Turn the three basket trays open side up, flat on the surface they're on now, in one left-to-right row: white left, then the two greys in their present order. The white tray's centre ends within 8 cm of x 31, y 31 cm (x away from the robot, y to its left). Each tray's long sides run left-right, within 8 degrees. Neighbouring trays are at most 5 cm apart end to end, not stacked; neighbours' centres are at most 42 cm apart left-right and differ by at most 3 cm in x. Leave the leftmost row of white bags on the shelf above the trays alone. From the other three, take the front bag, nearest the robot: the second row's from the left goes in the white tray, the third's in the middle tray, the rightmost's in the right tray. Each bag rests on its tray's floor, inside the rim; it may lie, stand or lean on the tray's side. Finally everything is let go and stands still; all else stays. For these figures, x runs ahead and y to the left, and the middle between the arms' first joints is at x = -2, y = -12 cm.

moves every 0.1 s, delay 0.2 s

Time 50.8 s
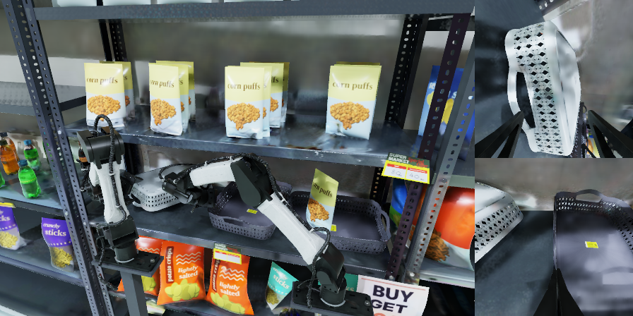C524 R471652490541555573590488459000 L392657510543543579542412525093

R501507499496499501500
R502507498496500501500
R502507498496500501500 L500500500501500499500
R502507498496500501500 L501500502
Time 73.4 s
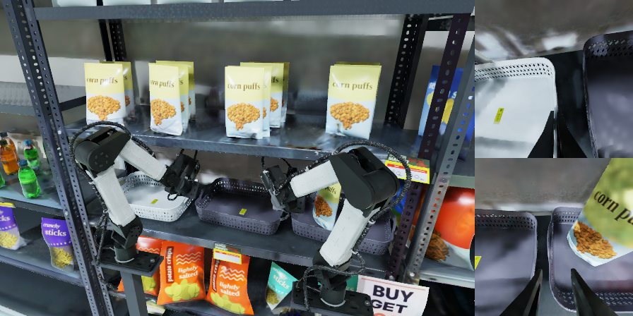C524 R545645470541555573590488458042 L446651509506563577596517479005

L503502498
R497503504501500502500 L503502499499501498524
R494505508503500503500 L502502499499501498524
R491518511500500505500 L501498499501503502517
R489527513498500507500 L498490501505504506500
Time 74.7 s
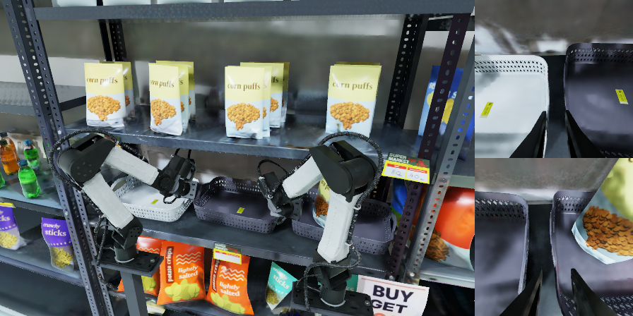C524 R545656473543561566588486455042 L450648501519559578597499477027

R497508500497498504482 L516511490493508498510
R500510497497500505500 L510520499492506503505
R500505498498500505500 L506525504493506508500
R499499498499500506500 L507522506494507509500
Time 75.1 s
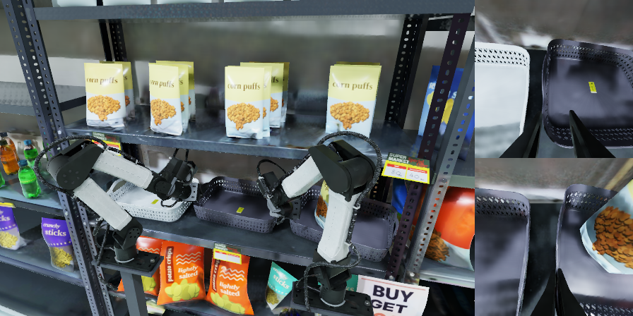C524 R544656473542562566589485457004 L456652494532563570595483472042

R500500500500500500498 L500500500500500500500
L500500500500500500500
L494503493
L494505495501503506500
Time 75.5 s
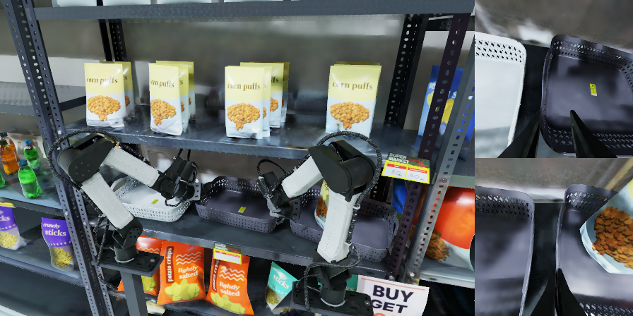C524 R544656473542562566589485457004 L457651496533563570594476477042

R502500501 L494505495502505508500
L494505495502505509500
L494505495502506510500
R499501496499497501498 L494498498507505512500
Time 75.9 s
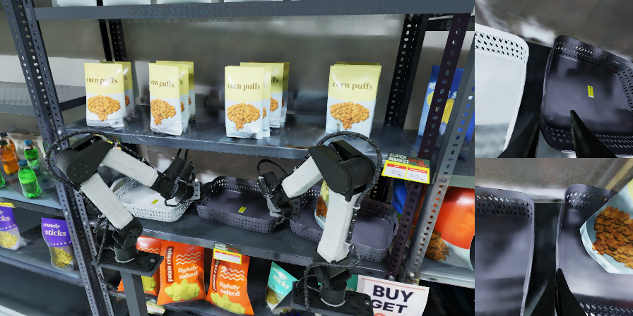C524 R544656473542562566589485457004 L457651495533563570594471481042

R497501492498495501498 L494491502512504514500
R495501486497491501498 L496485510517504516500
R493500481497488502498 L496480519520503517500
R494499477497486502498 L497479530520504516500
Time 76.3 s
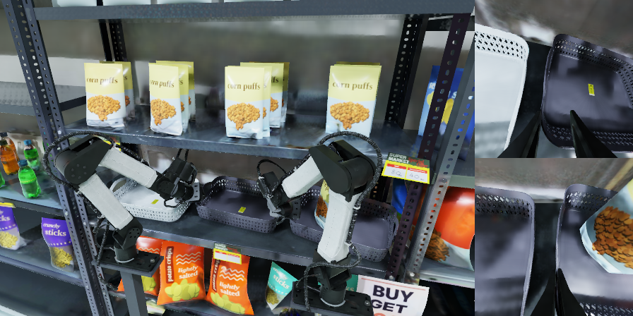C524 R544656472541562567590485459004 L457652494532563571595476479042

R492499477498484502498 L500480538519505514500
R492499477498483502498 L501484539515505511489
R492499478498483502498 L504484536512505508489
R491499480498483502498 L511485529509506506494
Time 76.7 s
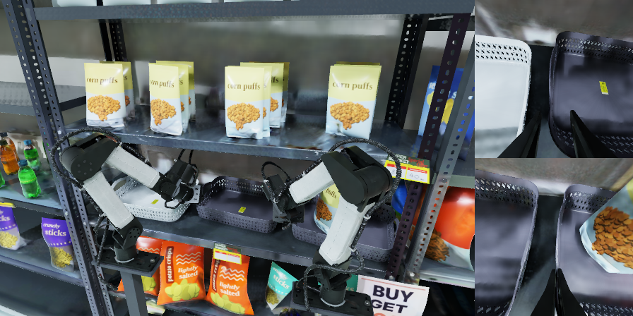C524 R544656464532565569594485471004 L453655499525564572597490476038

R491498482499483502498 L512490523506506505500
R491495489501487503498 L510495520505505506500
R491492496503490503498 L507497519504504506500
R491492501503493503498 L504496518505504506500
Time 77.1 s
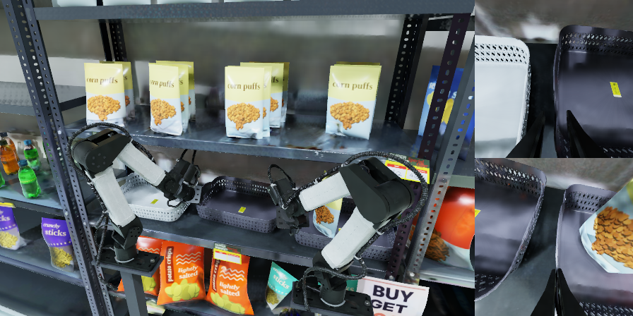C524 R544656458524568570597485481004 L455657502525567570596492474032

R491492503504494503498 L502494515505503506500
R491492504504494503498 L501493513506503506500
R491492504504494503498 L501492512506504506500
R491492504504495503498 L501492512506504506469
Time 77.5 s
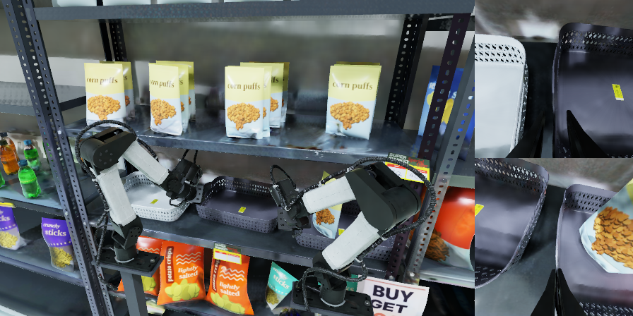C524 R544656456522568570598485484004 L456658504525568569596491474032

R491492504504495503498 L500492512506503506469
R491493505503495503498 L499494511506503507488
R492493505503497503498 L497496509506503508495
R493494505503498503498 L497496508506502508495
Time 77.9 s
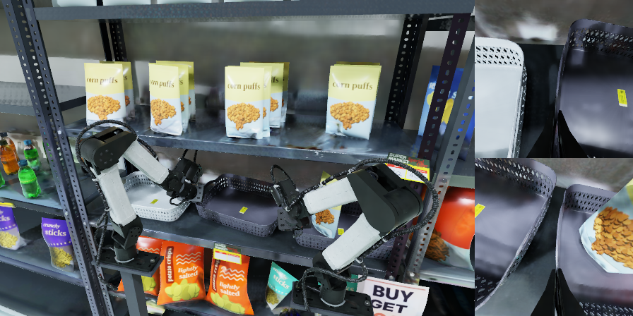C524 R543656456520568571598485486004 L457658504527567569596489473006

R495495505503499503498 L496496508506502508495
R496495505503499502498 L496496508506502508495
R496495504503500502498 L496496508506502508495
R497496504503501502498 L496496508506502508495
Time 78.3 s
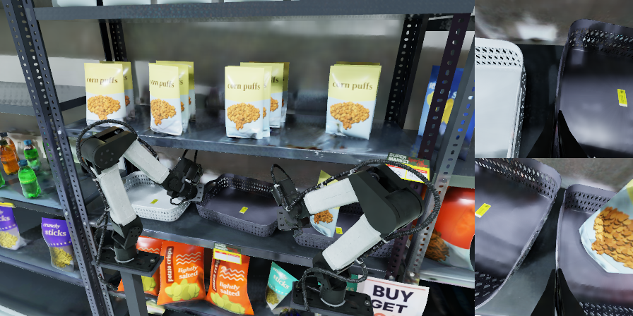C524 R543655456518568571598485489004 L457658505527567569596490473006

R498496503503501502498 L496496508506502508495
R499496503502501502498 L496496508506502508495
R500497502502502502498 L496496508506502508495
R500497502 L496496508506502508495
